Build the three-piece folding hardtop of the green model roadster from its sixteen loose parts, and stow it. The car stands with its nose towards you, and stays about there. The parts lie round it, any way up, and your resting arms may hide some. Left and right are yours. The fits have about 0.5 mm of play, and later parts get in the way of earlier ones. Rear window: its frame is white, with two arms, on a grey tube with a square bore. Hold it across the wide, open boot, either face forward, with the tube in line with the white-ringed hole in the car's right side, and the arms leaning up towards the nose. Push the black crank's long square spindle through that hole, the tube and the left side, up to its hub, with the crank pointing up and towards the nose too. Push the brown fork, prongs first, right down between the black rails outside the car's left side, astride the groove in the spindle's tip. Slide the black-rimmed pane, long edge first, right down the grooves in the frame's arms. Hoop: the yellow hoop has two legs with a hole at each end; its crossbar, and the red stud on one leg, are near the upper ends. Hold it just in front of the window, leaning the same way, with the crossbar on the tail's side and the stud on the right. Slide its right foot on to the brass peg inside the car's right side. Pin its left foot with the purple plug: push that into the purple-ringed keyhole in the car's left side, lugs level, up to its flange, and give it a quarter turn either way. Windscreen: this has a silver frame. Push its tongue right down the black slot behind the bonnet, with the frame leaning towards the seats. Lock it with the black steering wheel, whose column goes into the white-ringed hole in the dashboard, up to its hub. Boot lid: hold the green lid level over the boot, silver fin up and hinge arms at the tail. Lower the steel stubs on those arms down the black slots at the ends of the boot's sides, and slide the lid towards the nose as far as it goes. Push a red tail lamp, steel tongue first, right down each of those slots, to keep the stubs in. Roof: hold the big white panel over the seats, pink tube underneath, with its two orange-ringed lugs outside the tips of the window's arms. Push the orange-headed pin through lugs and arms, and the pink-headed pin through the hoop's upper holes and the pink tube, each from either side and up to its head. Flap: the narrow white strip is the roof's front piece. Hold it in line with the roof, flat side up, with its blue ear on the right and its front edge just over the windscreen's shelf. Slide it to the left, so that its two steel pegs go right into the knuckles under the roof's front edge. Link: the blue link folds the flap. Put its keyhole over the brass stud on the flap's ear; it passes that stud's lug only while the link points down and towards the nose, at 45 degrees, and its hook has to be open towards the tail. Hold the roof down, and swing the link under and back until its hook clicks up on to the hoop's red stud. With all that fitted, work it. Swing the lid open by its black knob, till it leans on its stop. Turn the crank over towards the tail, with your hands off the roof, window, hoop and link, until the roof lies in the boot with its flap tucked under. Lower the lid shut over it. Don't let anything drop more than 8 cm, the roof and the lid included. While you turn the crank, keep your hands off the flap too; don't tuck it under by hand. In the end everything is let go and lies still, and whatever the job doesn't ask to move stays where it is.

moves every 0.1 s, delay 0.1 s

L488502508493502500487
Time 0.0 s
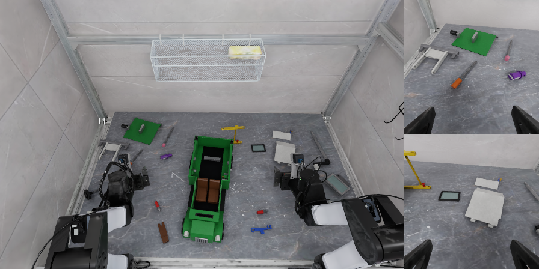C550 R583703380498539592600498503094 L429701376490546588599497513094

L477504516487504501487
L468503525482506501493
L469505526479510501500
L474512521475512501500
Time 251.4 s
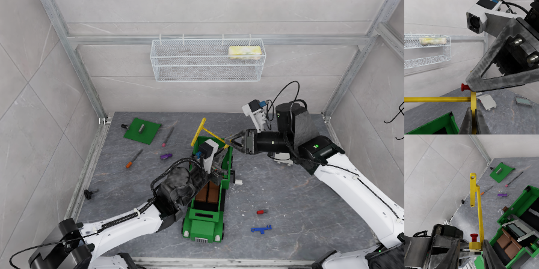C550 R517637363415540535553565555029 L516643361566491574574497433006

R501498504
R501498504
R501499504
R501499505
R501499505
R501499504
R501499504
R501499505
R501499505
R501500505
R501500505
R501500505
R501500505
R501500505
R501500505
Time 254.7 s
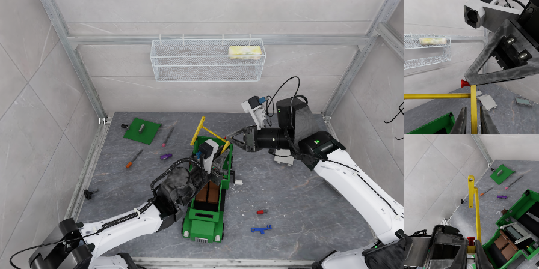C550 R517632364414539535552558563011 L516642361566490574574497433018

R497496493516493491490 L495502493
R497503495509496493490 L489502487
R498506496511496492490 L484503481
R497506496516495491490 L480506478
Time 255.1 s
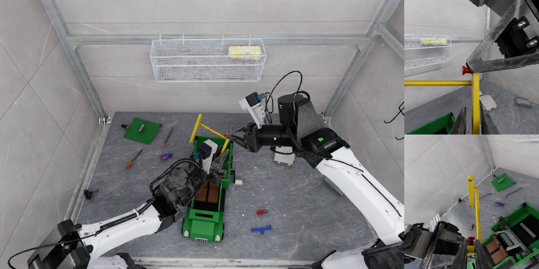C550 R517631363414539533549545574011 L513641359566489575575497434019

R496511495520493489490 L482509477
R497515494523493488490 L483514478497501502500
R498517495522493489490 L481525493494502507500
R499513495523494490490 L478535508491503511500
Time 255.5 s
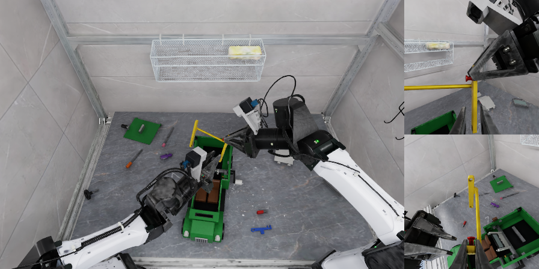C550 R515637361415543532546528584011 L507640353566486574574497433019

R499507495523494492490 L477543519488504515500
R500500496518497495490 L478549520486507517500
R501495498513499498490 L482549515486511517500
R501493499508501499490 L485544512487512515500
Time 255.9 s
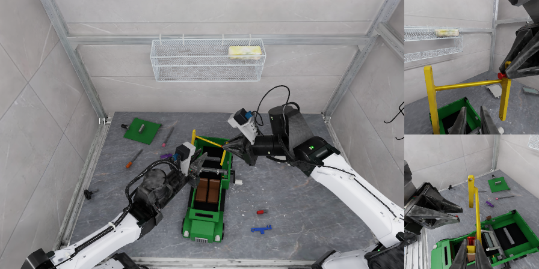C550 R515640361416543533542512590011 L496650363564502577577500436019

R501493499506501500490 L487541512487513515500
R501494498504502500490 L488537512487513514500
R501494498504502500490 L487534512488513513500
R501496496 L481537514488510514500
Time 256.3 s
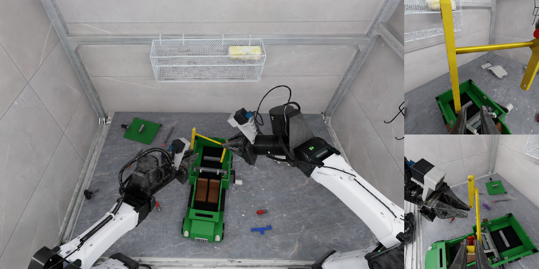C550 R515639363416541536543508590011 L492659369571518568569503428019

R501498492 L475542518487507515500
R501499492 L478540514487509514500
R500506491505498497490 L482536512488511513500
R499512490510496495490 L482535511488511513500
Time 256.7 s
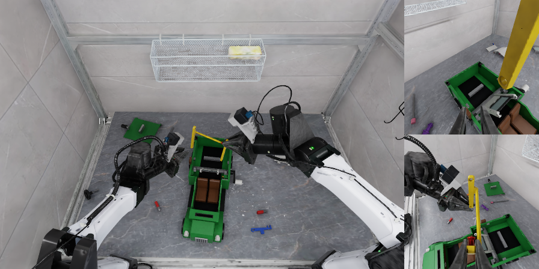C550 R515640362416542536543507590011 L482670378567536565568505427019

R499516490514494494490 L482535510488511513500
R498517492517494494490 L481536510487511512500
R498517495519494494490 L480536509486511512500
R498516496520495494490 L480536509486510512500
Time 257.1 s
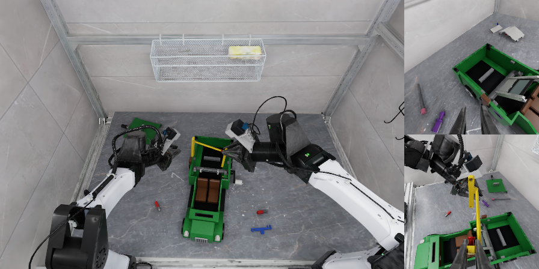C550 R515649360417544533535496593011 L474679387564551557563507423019

R498517497521495494490 L480536507486510512500
R498519497522495495490 L480536506486510511500
R498520497522495495490 L479536506486509511500
R497523498522495495490 L477537506485508511500
